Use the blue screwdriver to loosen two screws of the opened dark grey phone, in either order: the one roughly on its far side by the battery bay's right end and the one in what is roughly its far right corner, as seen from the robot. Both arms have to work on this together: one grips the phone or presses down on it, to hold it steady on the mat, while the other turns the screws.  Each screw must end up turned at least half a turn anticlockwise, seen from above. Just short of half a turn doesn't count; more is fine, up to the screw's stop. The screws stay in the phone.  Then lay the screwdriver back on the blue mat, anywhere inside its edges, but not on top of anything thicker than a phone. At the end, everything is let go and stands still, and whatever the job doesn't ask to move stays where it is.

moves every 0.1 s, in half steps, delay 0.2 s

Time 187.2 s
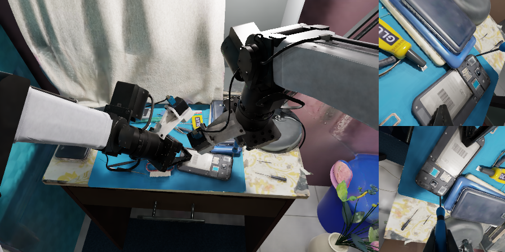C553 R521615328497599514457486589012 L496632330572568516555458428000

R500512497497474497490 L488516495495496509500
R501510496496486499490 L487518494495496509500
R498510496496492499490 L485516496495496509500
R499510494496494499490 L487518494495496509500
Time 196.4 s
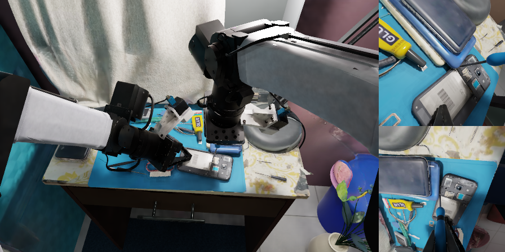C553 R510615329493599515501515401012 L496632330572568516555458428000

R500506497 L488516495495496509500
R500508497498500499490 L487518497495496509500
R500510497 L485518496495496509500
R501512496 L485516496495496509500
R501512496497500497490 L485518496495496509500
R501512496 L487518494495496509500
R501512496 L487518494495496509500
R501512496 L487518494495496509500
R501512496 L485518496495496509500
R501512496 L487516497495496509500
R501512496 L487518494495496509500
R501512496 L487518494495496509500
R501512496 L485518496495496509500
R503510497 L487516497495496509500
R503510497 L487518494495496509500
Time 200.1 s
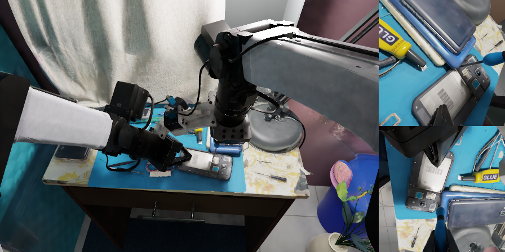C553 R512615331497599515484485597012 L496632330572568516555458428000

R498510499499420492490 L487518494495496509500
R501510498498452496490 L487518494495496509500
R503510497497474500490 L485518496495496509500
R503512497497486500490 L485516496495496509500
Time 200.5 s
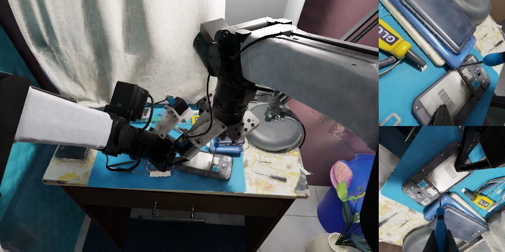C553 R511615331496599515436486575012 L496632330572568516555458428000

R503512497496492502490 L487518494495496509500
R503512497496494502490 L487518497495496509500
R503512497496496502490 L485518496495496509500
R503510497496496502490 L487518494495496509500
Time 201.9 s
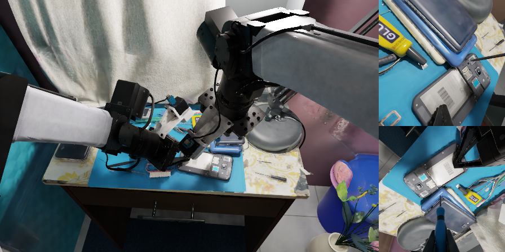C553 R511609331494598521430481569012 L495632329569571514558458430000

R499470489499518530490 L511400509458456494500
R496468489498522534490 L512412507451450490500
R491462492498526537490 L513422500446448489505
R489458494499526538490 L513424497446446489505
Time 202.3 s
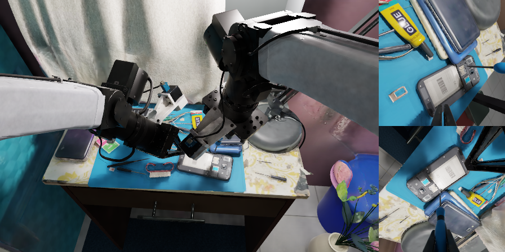C553 R512610329489598517435480574012 L492624330562577512571451449004

R488460493498526540490 L513424500446446489507
R488460493498526540490 L514426501446444489500
R487460494498526540490 L514428501444444490505
R487460494498528540490 L511434499442444491500
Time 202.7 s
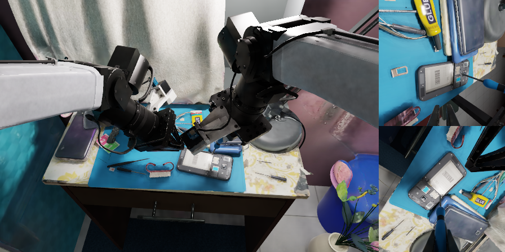C553 R512611328479597514448477583012 L491619329559581506580442485011

R485458496498528543490 L513440497441444490506
R485456496498528543490 L511444493438444490500
R484456497500526541490 L509442495438442490506
R483456499500526541490 L511438496439442489500
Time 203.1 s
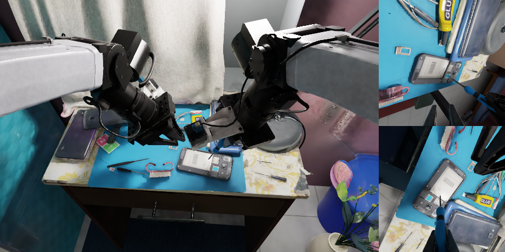C553 R512612326468594511464478590012 L491614329557582499580445523017

R483456499500526541490 L512436495439440486505
R484454500500526541490 L514436493439440486500
R484452500501526543490 L514438493438440487505
R484452500501526543490 L514436496438440487500
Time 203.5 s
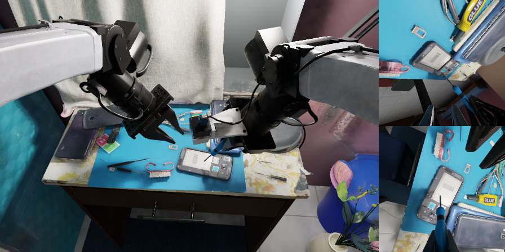C553 R512613324458590510480480596012 L489610329557582492569458558023

R484452500501526543490 L515436494436440486506
R485450503501526543490 L514436493436440486500
R483450504502524541490 L526444490442446486500
R485450506504522539490 L540452489449452486500
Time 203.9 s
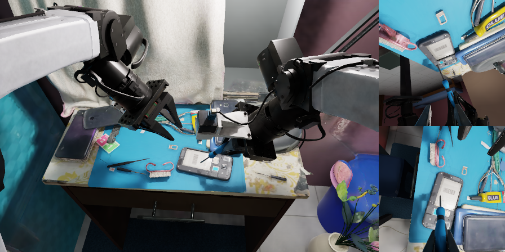C553 R512614322448584512496484599012 L489606328560579486548479585030

R485448509506518534490 L560468487465466486500
R487448510507514529490 L573482490479478488500
R487446510511510525490 L572486492489488485500
R489448507511506522490 L561484496494492485500
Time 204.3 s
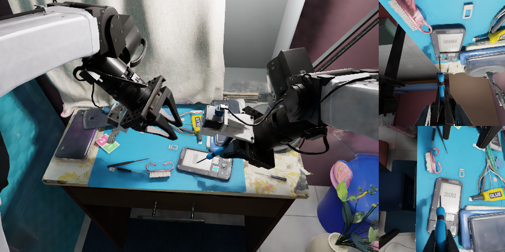C553 R511614322440579514509489599012 L491605327563576482528499596031

R492450506512504517490 L540476502497494485500
R494450508513502516490 L527472504499494486500
R495452506514500514490 L524472502499496486500
R496452505514500514490 L523472501499498486500
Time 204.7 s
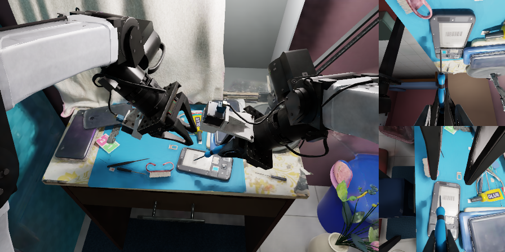C553 R510614322437576516514491599012 L497607326563575482526501596031

R496458505511500512490 L521472499499498486500
R495472503506498508490 L521472499499498486500
R496492502 L518474500499498489500
L513476500500500490500
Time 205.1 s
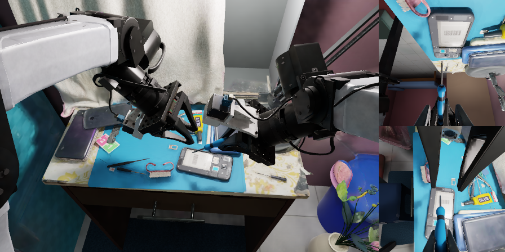C553 R510608323434572520515486598012 L498606326564575482525502597031

L510480500501500493500
L507484501
L503486503
L503488503
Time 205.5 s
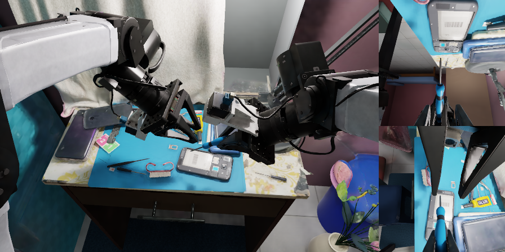C553 R509607323432571520514486598012 L499605326567571481524503597031

L500490503
L500494500
L498496499
L498496499
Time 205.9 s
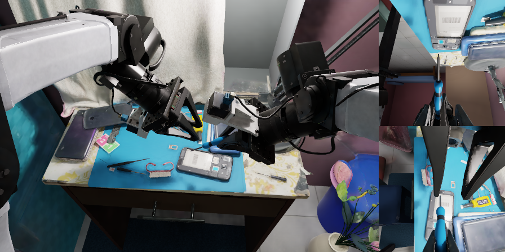C553 R509607323432571520514486598012 L500604326568571482524501597031

R501504498 L498496499
R501504498 L498496499
hold
hold
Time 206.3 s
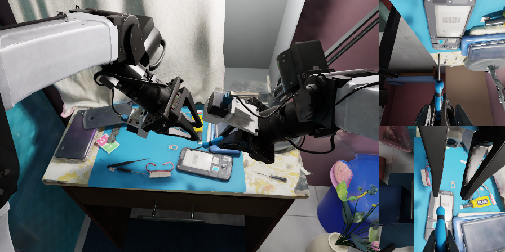C553 R509607323432571520514487598012 L500604326568571482524501597031

hold
hold
hold
hold
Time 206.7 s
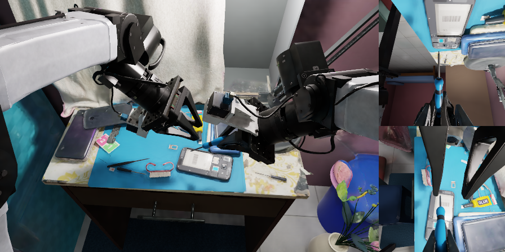C553 R509607323432571519514487598012 L500603326568571482524501597031

L505512494
L512520489
L520528485
L520534488
L518534494
L511528499
L509526502
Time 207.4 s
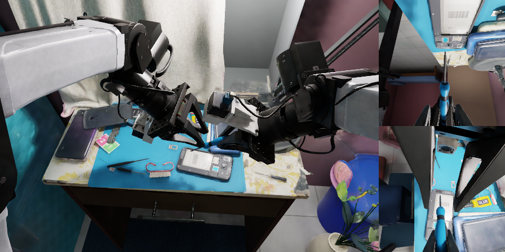C553 R509607323432571519514487598012 L503606323568571481526501597031

L509524502
L508526499
L507526498
L507526498
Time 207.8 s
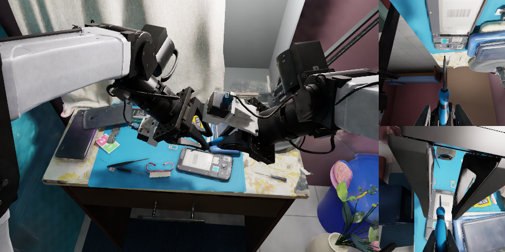C553 R509607323433571519514487598012 L505607323569571482525500597031

L506524499
L503522500
L498522499
L497520500497496503500
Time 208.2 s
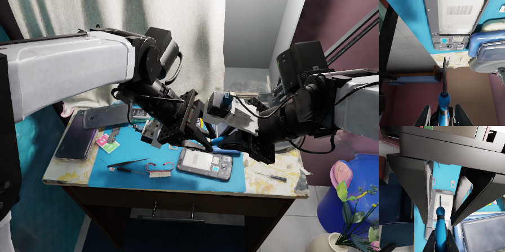C553 R509607323433571520514487598012 L507609323569570482525500597031

L496520499497496503500
L496520499499498504495
L496518499499498504495
L497514500499498504492
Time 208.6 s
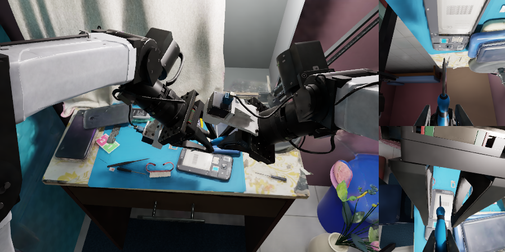C553 R509607323433571520514487598012 L507609323569570482525500597030

L499510502499498502492
L500508500499500502492
L498506499499500502492
L498504499499500502492
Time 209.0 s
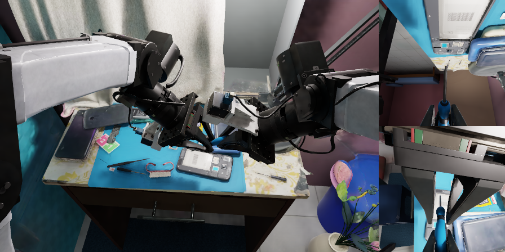C553 R509607323433571520514487598012 L506611323568571483524501597020

L498504499497500500493
L500504497497500500494
L500504497497500500495
L500504497497500500495
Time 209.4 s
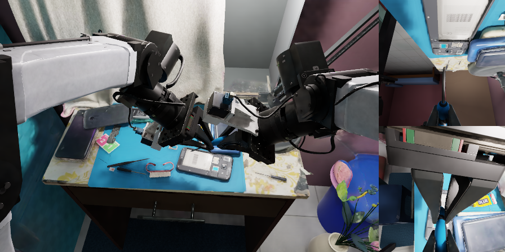C553 R509607323433571519514487598012 L506611323568572483524500597011

L500504497497500500495
L500502497497500500506
L500502497
L500502497
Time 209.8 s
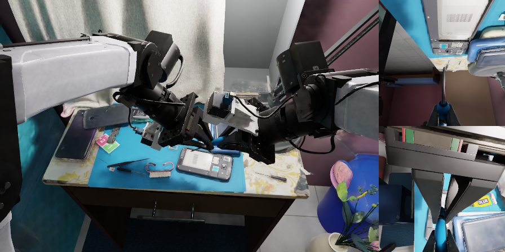C553 R509607323433571519514487598012 L506611323568572483524500597011

L500502497
L500502497
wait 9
R499498502503500500522
R499498502503500500522
R499498502503500500518
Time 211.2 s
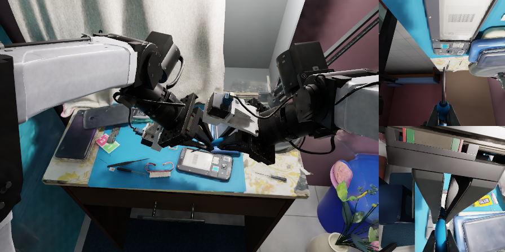C553 R509608323433572519514487598014 L506611323568571483524501597011

L502498507
R501502496 L504496511507500498500
R501502496 L504496511507500498500
R518486491 L504496511507500498500
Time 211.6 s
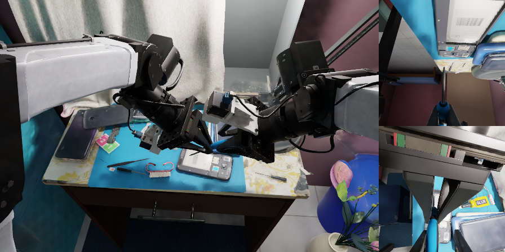C553 R509607324433571520514485598032 L506612321567572481524504597011

R533468486 L504496508507500498500
R563438474 L502496507
R582406467 L500496503
R600396451500496503524
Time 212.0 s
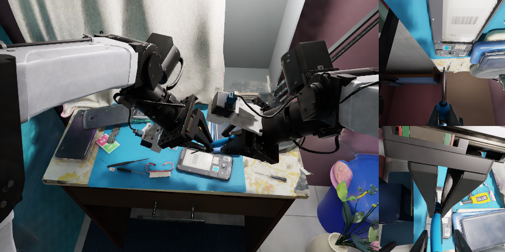C553 R513607323434572520515487598032 L506612323568572482524502597011

R607404433498492506524
R604424418492490506532 L481504505502500510500
R597434411489488507520 L461512512505502519500
R573440415491486508523 L430524525509502539500
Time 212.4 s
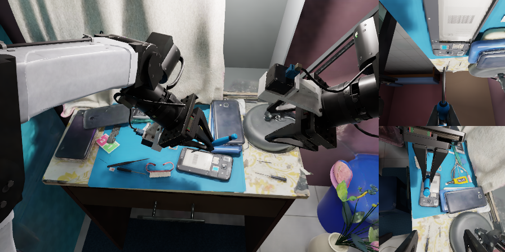C553 R533592322437572528520481596060 L506612323568572483524501597011

R557444422491484511514 L404532538514504553500
R534460434490484512514 L382546545515504564500
R519472448490486512507 L369558542512504570500
R499486460489490514500 L363562537511504574500
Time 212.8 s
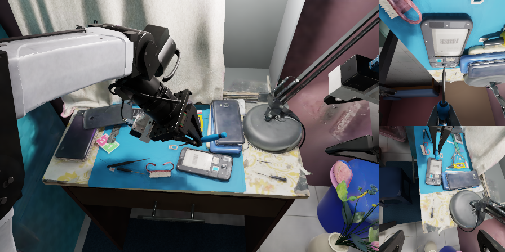C553 R550582314438574527519480596089 L499613327555582488524498597011

R489490470490492512500 L360560537513506575500
R484492479491494511500 L367552538513506573500
R486492486493496512500 L374548539512506567500
R486494489493498512500 L405554530508506550500
